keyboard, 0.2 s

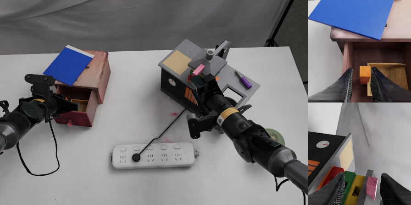R 110 619 416, -44 28 85, -19 -96 22, 43. L -290 730 446, 5 72 69, 100 1 -9, 22. Camera 847, 0 86 51, 100 0 0

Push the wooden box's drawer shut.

R> d7 r2 s9 k1 e1 j2 L> d4 r6 s15 i3 q1
